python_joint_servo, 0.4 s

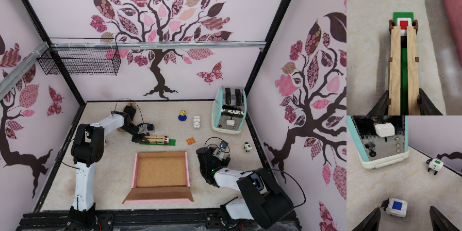R joints 26 77 17 14 56 38, 289 -324 74, 70 -59 -39, -63 -77 4, 69. L joints -15 131 97 -48 40 76, 415 75 28, -5 -64 -76, -100 7 0, 39. Camera -143 -54 879, 65 -2 -76, -3 -100 0
right.servo_j([0.452, 1.351, 0.299, 0.252, 0.983, 0.664])
right.gripper.move(0.069)
left.servo_j([-0.261, 2.284, 1.699, -0.832, 0.693, 1.322])
left.gripper.move(0.039)

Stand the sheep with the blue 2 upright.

right.servo_j([0.179, 1.027, 0.147, 0.391, 0.433, 0.170])
right.gripper.move(0.070)
left.gripper.move(0.020)
